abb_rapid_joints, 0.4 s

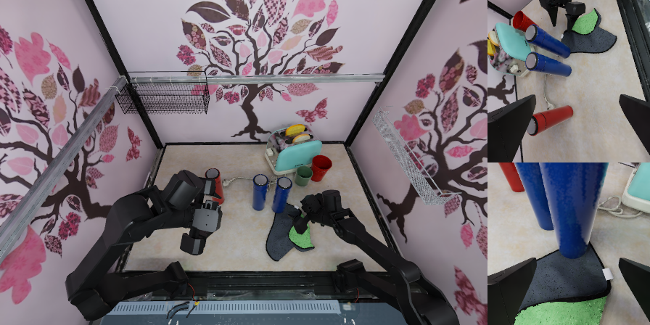R joints 15 60 24 -7 -23 -19, 262 -168 102, 55 55 -63, 69 -72 -2, 86. L joints -52 62 97 -87 0 56, 131 139 354, 37 -48 -79, -84 18 -51, 86. Camera -113 51 881, 63 0 -77, -1 -100 -1
T_ROB_R: MoveAbsJ [14.7,60.4,24.5,-7.1,-22.8,-18.7], vmax, fine, tool0;
T_ROB_R: g_MoveTo 86.0;
T_ROB_L: MoveAbsJ [-52.0,62.1,97.0,-86.9,0.2,56.3], vmax, fine, tool0;
T_ROB_L: g_MoveTo 86.0;

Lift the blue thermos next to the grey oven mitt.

T_ROB_R: MoveAbsJ [15.9,62.6,21.7,1.6,-23.0,-16.6], vmax, fine, tool0;
T_ROB_L: MoveAbsJ [-52.0,62.0,97.0,-86.9,0.2,56.3], vmax, fine, tool0;
